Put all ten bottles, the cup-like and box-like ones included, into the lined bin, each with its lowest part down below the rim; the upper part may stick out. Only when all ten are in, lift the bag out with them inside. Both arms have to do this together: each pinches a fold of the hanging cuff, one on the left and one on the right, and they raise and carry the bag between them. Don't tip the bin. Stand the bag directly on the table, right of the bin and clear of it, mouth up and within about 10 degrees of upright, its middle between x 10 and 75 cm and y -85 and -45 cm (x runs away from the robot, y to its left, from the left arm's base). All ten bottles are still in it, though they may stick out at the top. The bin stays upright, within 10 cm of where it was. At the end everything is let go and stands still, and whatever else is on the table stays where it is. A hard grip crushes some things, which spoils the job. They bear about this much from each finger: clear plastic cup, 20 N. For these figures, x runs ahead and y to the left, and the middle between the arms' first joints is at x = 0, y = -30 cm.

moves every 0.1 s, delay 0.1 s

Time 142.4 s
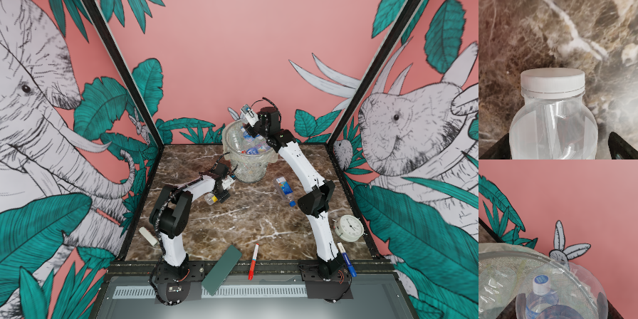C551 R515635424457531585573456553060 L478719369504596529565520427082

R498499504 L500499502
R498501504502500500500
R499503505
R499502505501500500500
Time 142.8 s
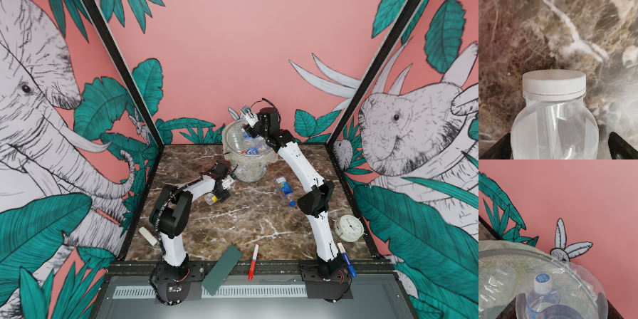C551 R515637425457532584572456553060 L478719369504595530565520427082

R499502505
R499499504502501500500
R499496502
R499498502502501500500
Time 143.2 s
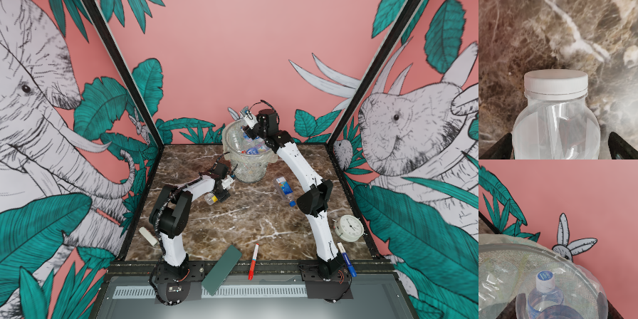C551 R515640426458534584572456554060 L477719370504595529565520427082

R500501503501501500500
R500500503
R500503504500501500500
R499506504
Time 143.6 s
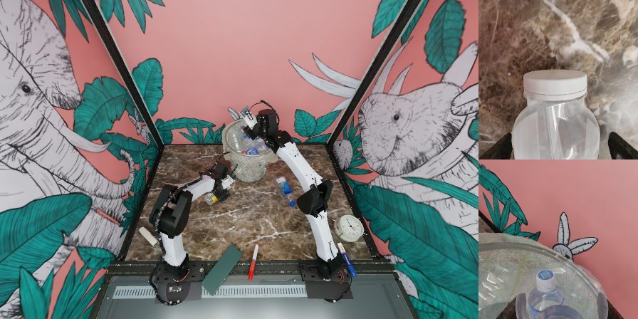C551 R515641426458535584572457554060 L478719370504595529565520426082

R499506504
R500504504500501500500
R500503504500501500500
R500502504
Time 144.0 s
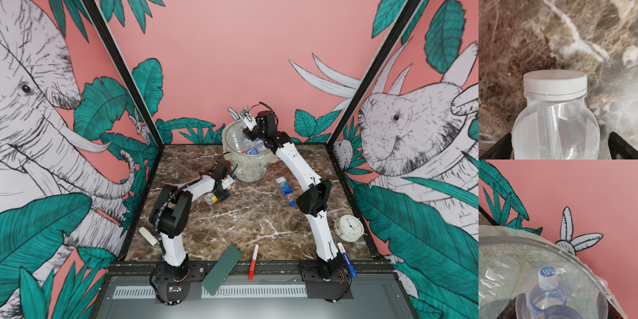C551 R515644426458537583571457555060 L478719370504595529565520426082

R500502503500501500500
R499502502500501500500
R499503502
R499504503499501500500
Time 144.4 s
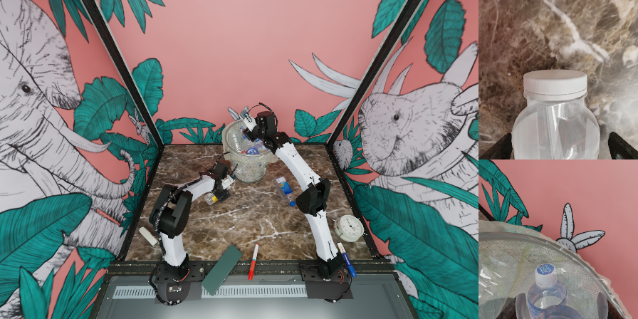C551 R515646427459538583571457555060 L478719370504595529565520426082

R499506503
R499507503498501499500
R499507502
R499508503498501499500
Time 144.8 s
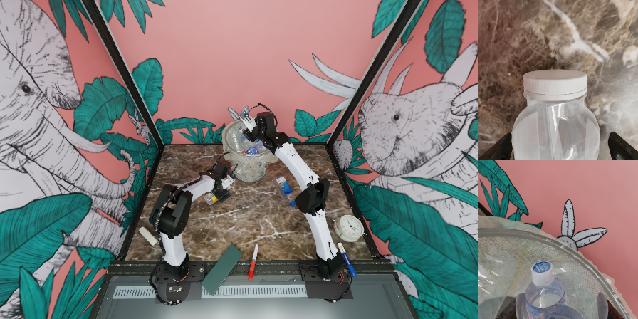C551 R515648428460540583571457555060 L478719370504595529565520426082

R499508502
R499507502
R500500500500500500500
hold
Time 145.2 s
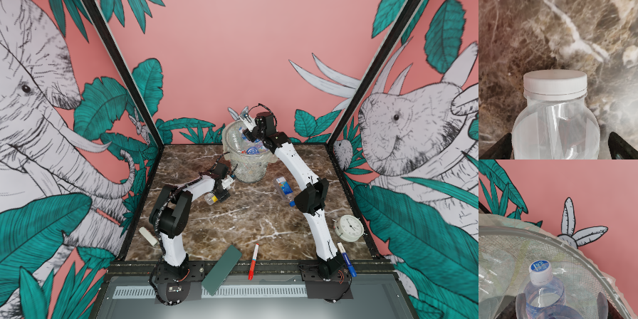C551 R515649428460540583571457555060 L478719370504595529565520426082

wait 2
R499500499500500500526 L500500501500500500495
R499500500500500500526 L501500501501500500495
R500500500500500500515 L501500501501500500490
L501500501501500500490
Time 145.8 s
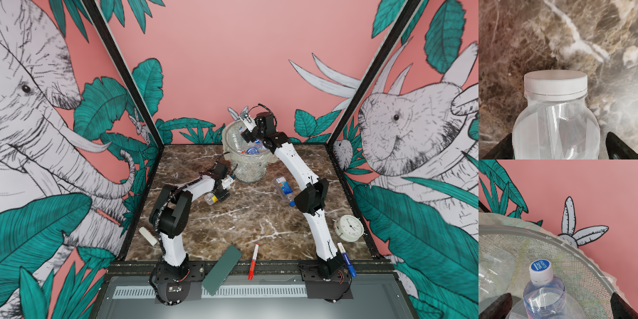C551 R515649428460541582571457555085 L478718370504595530565520427076

R501494496 L500500500500500500490
R502489493 L500501499500500501490
R507480485499501501500 L500495498500500500490
R512465477500501502500 L500489498501500500490
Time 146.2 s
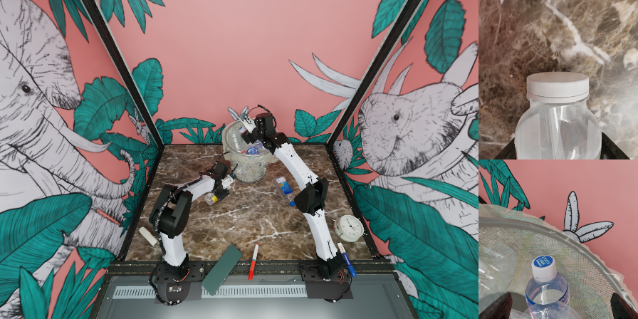C551 R516652428461543581571457557085 L478718370505595530565520427061

R520456468498502504500 L499477495502500499490
R526448461498504505500 L499466493503500498490
R522450467499503506500 L499465493503500498490
R522459468498504506500 L498458492506501496495
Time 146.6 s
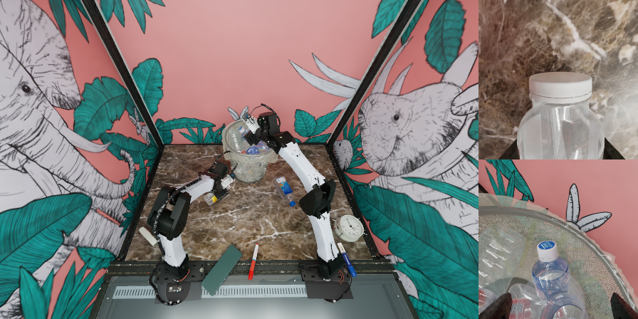C551 R520647420462548579571460558085 L477715369505595531565520427057

R524472469496504505500 L497454489506501495495
R525482470494504504500 L496455487506501494495
R526481470494504504500 L495453485507501494505
R525476471495504505500 L496456484506501493500
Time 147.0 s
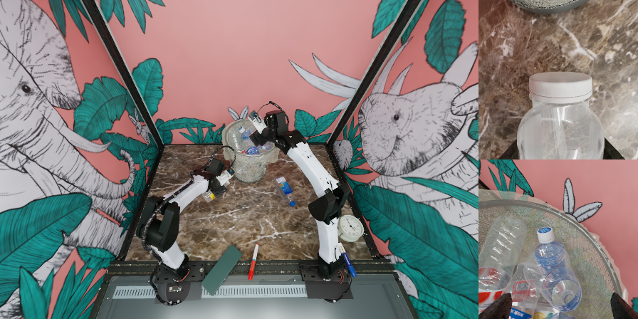C551 R526642413464552578574465557085 L477702368510592538566523428057

R525477469495504505500 L496456483506501493500
R518480475497503505500 L497469486504501495500
R519484474496502505500 L499467489504500494500
R520486473495502505500 L501463491505500493500
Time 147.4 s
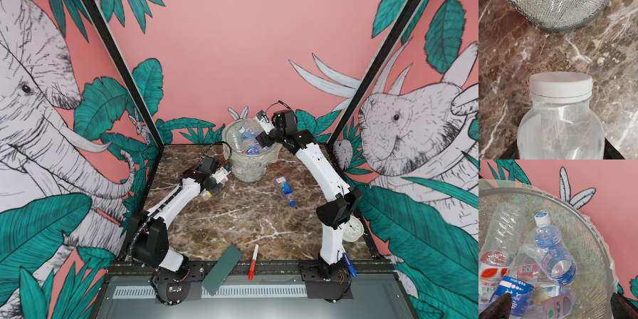C551 R533640406466556576577470556085 L476690365516588545567524430057

R524488470494503504500 L502452493507499492500
R518485475497503504500 L502455497508499492500
R517485474497503505500 L504451499509499491500
R519488473496503505500 L505453499508498491500
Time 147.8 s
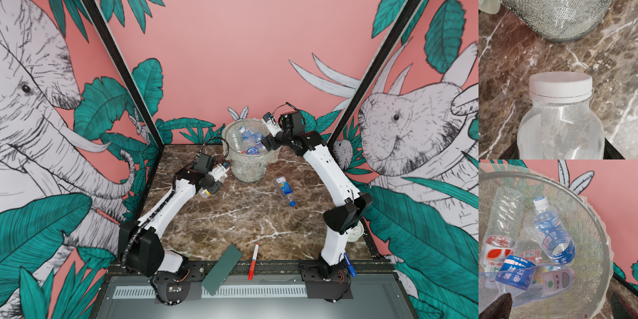C551 R539640400468560573579475556085 L476680364520585549568524431057

R523492471494504504500 L506447500509498490500
R519490476496503504500 L505455500508498491500
R518492476496503504500 L507454501508498490500
R518497474494503504500 L508453503508498490500
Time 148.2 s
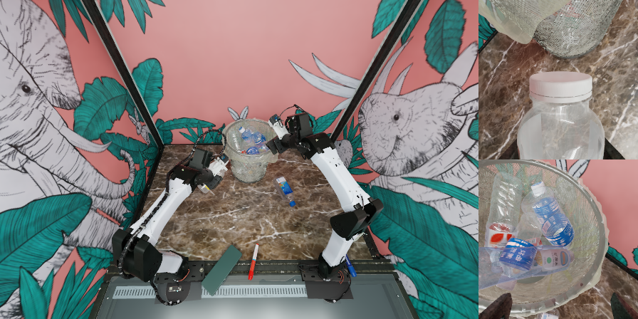C551 R545640394469564571581479554085 L477669365525580555571524433057

R522501472493504504500 L510446506509498489500
R516497477495503504500 L509456504508498491500
R515501478495503504500 L512460507507498491500
R514505480495503504500 L515463510506498491500
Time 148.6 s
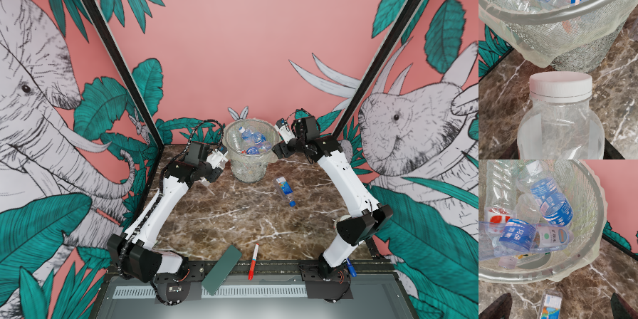C551 R551643389471568567584484552085 L479656368529573562574524437057

R518512478493504503500 L519456515508498489500
R514505483495504503500 L517464512507499491500
R511506485496504503500 L519466513507499491500
R510510485496504503500 L521465517507499490500
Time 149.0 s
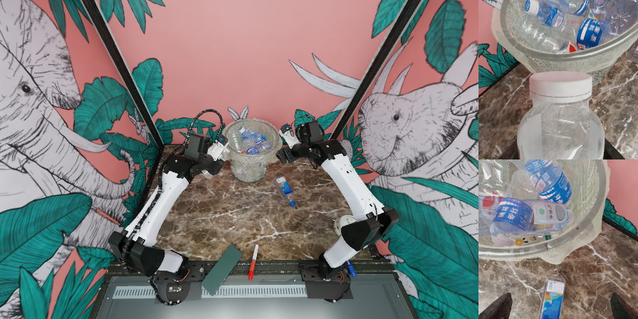C551 R556649384474574562586489550085 L482646372533567567577522440057

R512517485495505503500 L525459522508499489500
R509508490497504503500 L520466517507499491500
R507506494499504503500 L521465517508499491500
R507508495499504504500 L523464520508499490500
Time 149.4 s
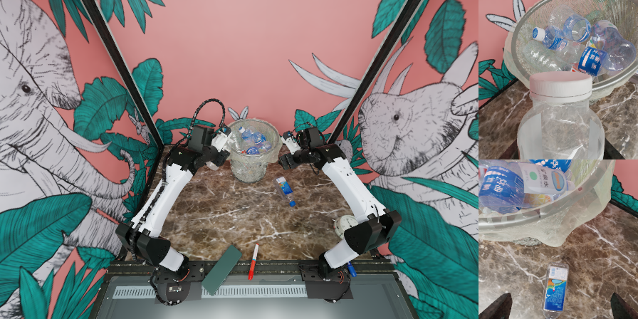C551 R560657381476579557588492547085 L488639378536562570579520442057

R509516493497505503500 L527459526510498489500
R506509495499504503500 L521466520508498491500
R504508497500504503500 L521467520509498491500
R504509498500504503500 L523465523509498490500
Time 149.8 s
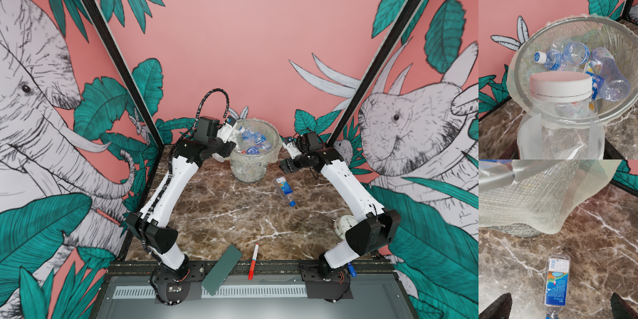C551 R562665379479582553590495544085 L494633385539557572580517443057

R506515497499505503500 L527460529511497489500
R505509498500504502500 L522467522509497490500
R504511499500504502500 L522472523509497490500
R504512501500504502500 L524473526509497490500
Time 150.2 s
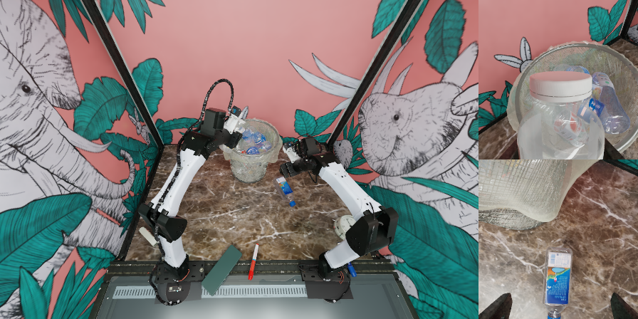C551 R564673378480585549591498540085 L501627393542550576582515445057

R505519501499505502500 L528469531510497489500
R505526503497505501500 L530477534510497489500
R503532505497506501500 L529486532508496489500
R501527506498505500500 L522489523506496491500
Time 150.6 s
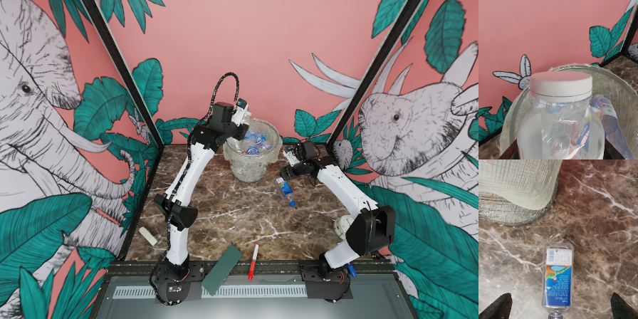C551 R565680377482586547593499537085 L508625403543544579584512447057

R500531508497504500500 L520495521505496491500
R499528510498504499500 L516497518504497492500
R499527510499503499500 L515498517504497492500
R500519506 L512493513505497493500
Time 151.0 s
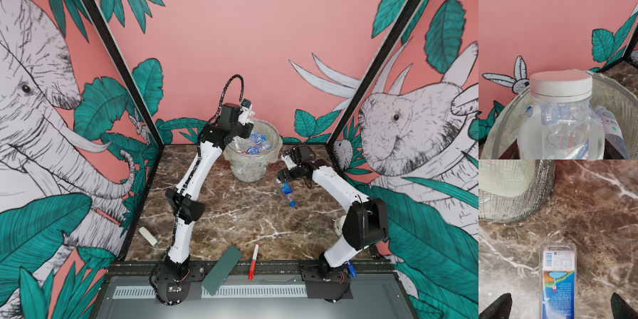C551 R565691379484589543594501534085 L513630409543544579586508449057

R500514506 L510494509504498494500
R499511507501502500500 L509491506504498495500
R499514506 L509493506503498495500
R500515505 L509497507503498496500
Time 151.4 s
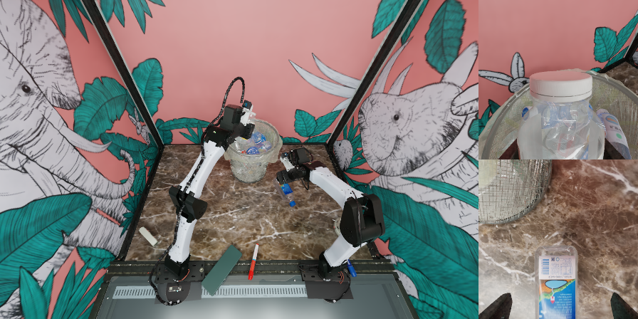C551 R565696380484589543594500533085 L514633412542544579587506451057

R500513503 L509496506502498496500
R500508503 L508492503503499496500
R500507503500502499500 L507492503503499496500
R500509503 L506495501502499497500
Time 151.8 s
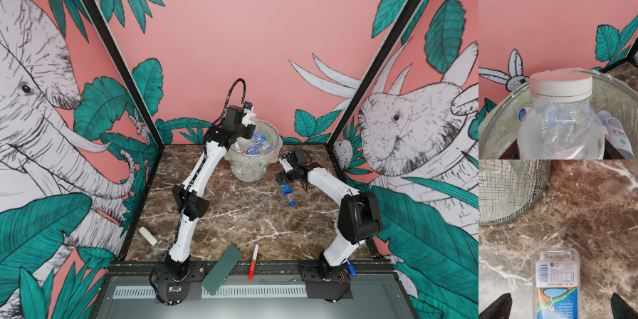C551 R565699381485589543594501533085 L515636414542545579587504452057

R500511502 L506497502502499497500
R500510501 L506498502502499498500
R500507500 L506497502502499498500
R499504500 L506492502503499497500
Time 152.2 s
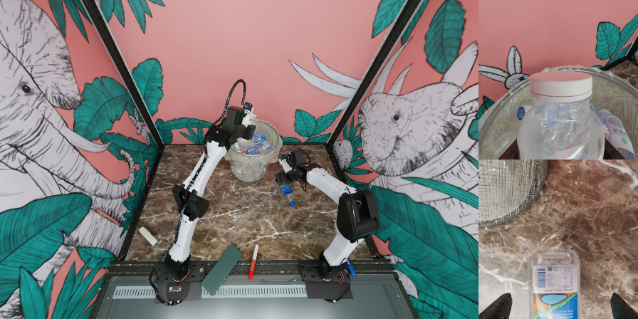C551 R565701382485589543595500532085 L515638414541546578587504452057

R499503500 L506492501503499497500
R500503500 L506492501503499497500
R500503499 L506491501503499497500
R500503499 L506491501503499497500
R500503499 L506491501503499497500
R500503499 L506490501504500497500
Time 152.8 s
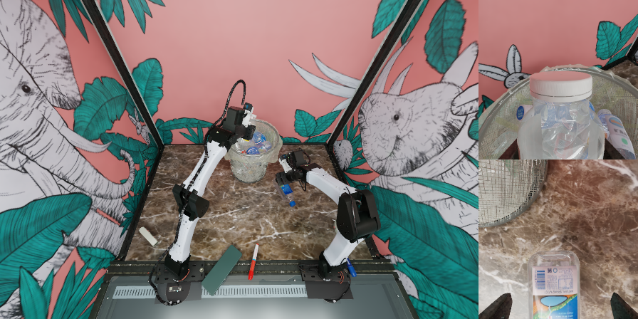C551 R565701382485589544595500532085 L516638414541547578588503452057

R500503499 L506489501504500497500
R500503499 L506489500504500498500
R499502499 L506489500504500498500
R499501499 L506489500504500497500
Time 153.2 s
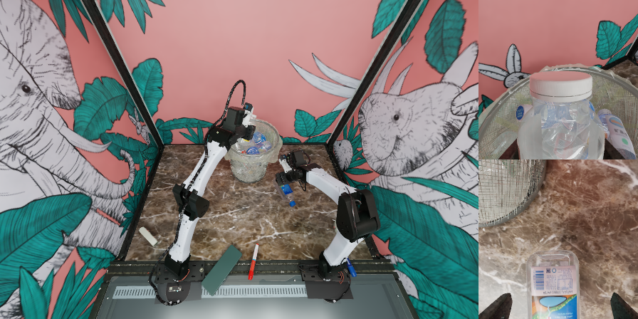C551 R565702382486589543595500531085 L516638414541547578588503452057

L506489500504499497500
L506489500504500497500
L506488500504500497500
L506488500504500497500
L506488500504500497500
L506488500504500497500
L506488500504500497500
L505488501504500497500
L503490501504499498500
L501491501503499498500
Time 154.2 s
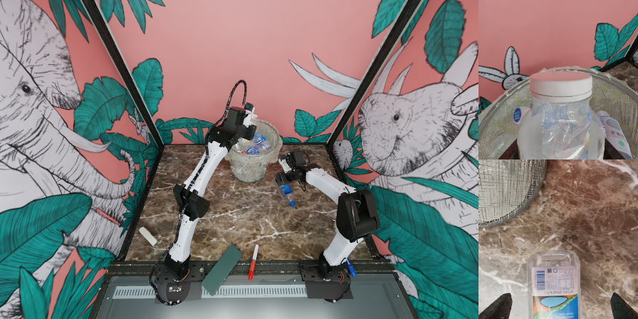C551 R565702382486589543595500531085 L517638414542545579587503452057

L500493501
L499495500
L499495500
L499496500
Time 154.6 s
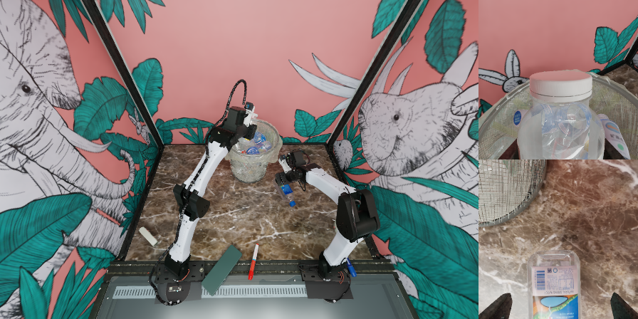C551 R565702382486589543595500531085 L517637414542544579588503452057

L499496500
L499496500
R499503499 L499496500
R499506498499499500500 L499496500
R498506498 L499496499
R498506500500498501500 L499496499
R497505500 L499496500
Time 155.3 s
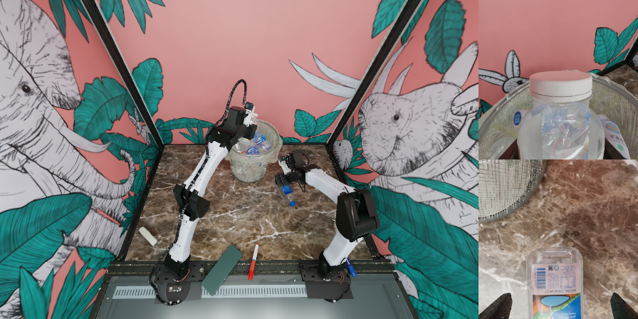C551 R565704381486590542595500531085 L517637414542544579588503452057

R497504500501497501500 L499496499
R496505501501497501500 L499496499
R495505501502496501500 L499496499
R495504501501496501500 L499496499
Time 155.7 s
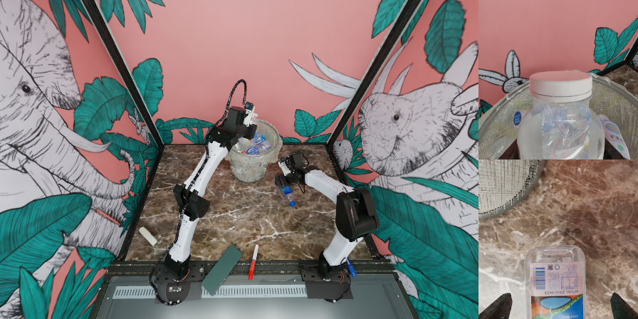C551 R565706380486590541595500532085 L517637415542544579588503452057

R495505502501496501500 L499496499
R495504504502497501500 L499496499
R495504504502497501500 L499496499
R496505503501497501500 L499496499
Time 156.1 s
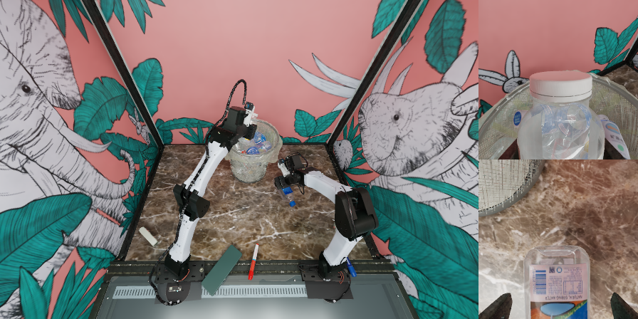C551 R565708380486590541595500532085 L517637415542544579588503452057

R496505504501497501500 L499496499
R496505504501497501500 L499496499
R496505504502497501500 L499499500500499500500
R496505504502497501500 L499502500499500501500
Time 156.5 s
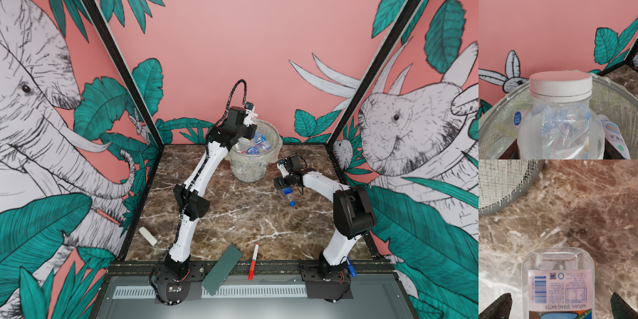C551 R564711381486590541595500533085 L517637415542544579588503452057

R496505504502497501500 L499504500
R496505505501497501500 L500507500
R496505504501498501500 L500510501498500502500
R496505504501498501500 L499510500497500502500
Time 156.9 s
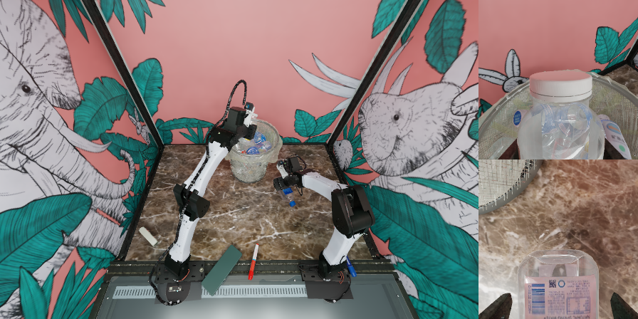C551 R564713381486590541595500533085 L517638415542545579588503452057

R496504504502498502500 L499505499
R496505504502498501500 L499508500498500501500
R496505504501498501500 L499509500497500502500
R496506505501498501500 L499509500
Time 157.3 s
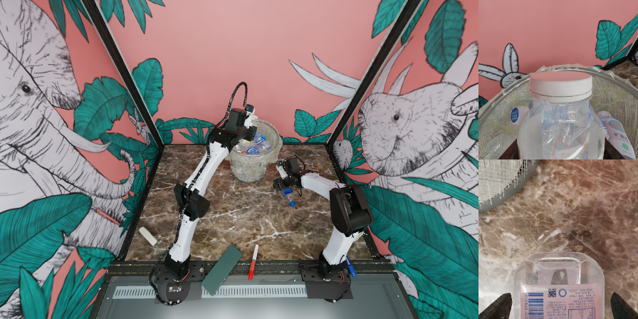C551 R564715381486590541594500533085 L517641415541547578588503452057

R497505505501498501500 L499509500497500502500
R497504505502498502500 L499512501497500502500
R497504504502498502500 L499514501496500502500
R497505504502498501500 L499516501496500502500
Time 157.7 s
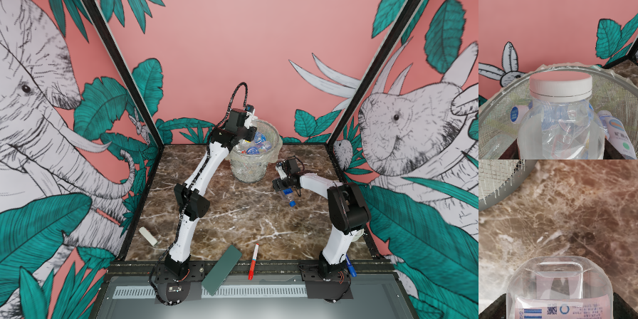C551 R564718382486590541594500533085 L517641415541547578588503452057

R497505504501498501500 L499519501495500503500
R497503504 L499521502495500503500
R497500503 L499522502495500503500
R497498503502498501500 L499523502494500503500
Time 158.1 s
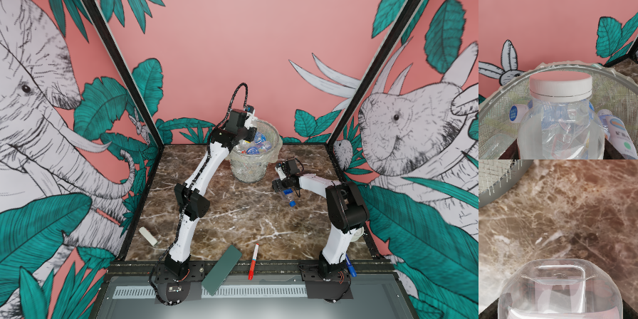C551 R564719382486590541594500533085 L517643415541548578588503452057

R497498503502498501500 L499523502494500503500
R497498503502498501500 L499522502495500503500
R497498502 L498522502495499503500
R497498502 L498524502494500503500
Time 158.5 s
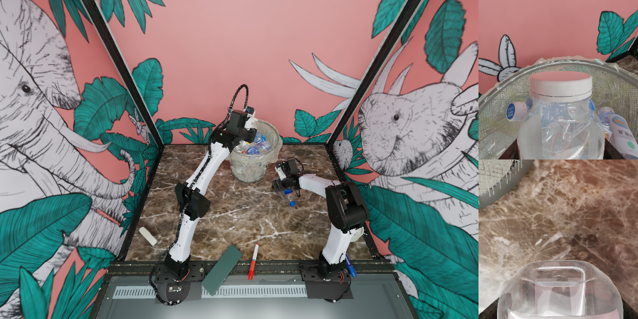C551 R564719383486590541594500533085 L518645415540550577588503452057

R498498502 L499524502494500503500
R498498502 L499524501494500503500
R498498502 L500527502493500504500
R498498502 L499530502493500504500
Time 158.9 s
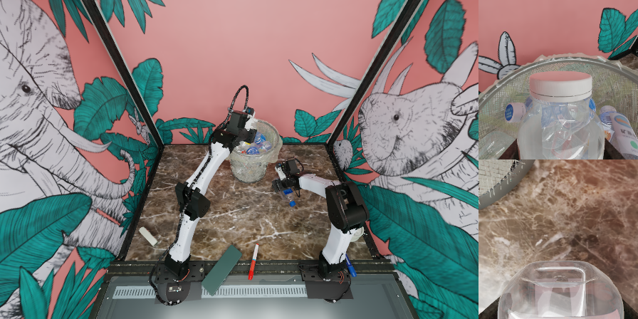C551 R563719383486590542594500533085 L517646415540550577588503453057

R498498502 L499530502492500504500
R498498502 L498528501492500504500
R498498502 L498528501492500504500
R498498501 L498526500493500504500
